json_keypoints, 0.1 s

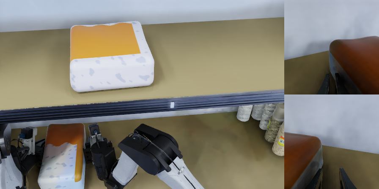R 479 87 44, 97 23 -9, 24 -97 2, 30. L 480 264 45, 90 -43 -10, -42 -91 5, 11. Camera -351 -3 868, 79 -9 -61, -12 -99 -1
{"right": {"points": [362.6, 59.1, 55.2, 472.9, 111.3, 43.8, 484.7, 62.9, 44.7]}, "left": {"points": [372.2, 314.7, 57.2, 473.5, 249.6, 45.7, 486.7, 277.8, 44.0]}}

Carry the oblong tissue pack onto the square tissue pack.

{"right": {"points": [348.4, 72.4, 79.3, 455.8, 131.5, 74.0, 470.4, 83.1, 73.0]}, "left": {"points": [364.4, 302.8, 74.7, 457.8, 226.3, 67.4, 474.2, 252.7, 66.0]}}
